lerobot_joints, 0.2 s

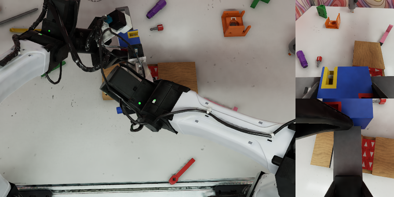R joints 57 98 69 -39 22 42, 263 -14 109, 52 9 -85, 18 -98 0, 30. L joints -23 107 67 -4 48 38, 375 13 131, 16 -87 -46, -98 -17 -2, 64. Camera 0 0 854, 31 -5 -95, -3 -100 4
{"right_j1.pos": 57.3, "right_j2.pos": 97.6, "right_j3.pos": 69.3, "right_j4.pos": -39.3, "right_j5.pos": 21.6, "right_j6.pos": 42.2, "right_grip.pos": 33, "left_j1.pos": -22.8, "left_j2.pos": 107.4, "left_j3.pos": 66.9, "left_j4.pos": -3.9, "left_j5.pos": 47.9, "left_j6.pos": 37.8, "left_grip.pos": 70}

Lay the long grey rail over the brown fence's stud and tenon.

{"right_j1.pos": 57.3, "right_j2.pos": 97.5, "right_j3.pos": 69.3, "right_j4.pos": -39.3, "right_j5.pos": 21.6, "right_j6.pos": 42.2, "right_grip.pos": 0, "left_j1.pos": -23.2, "left_j2.pos": 107.6, "left_j3.pos": 66.4, "left_j4.pos": -3.6, "left_j5.pos": 49.1, "left_j6.pos": 37.2, "left_grip.pos": 24}
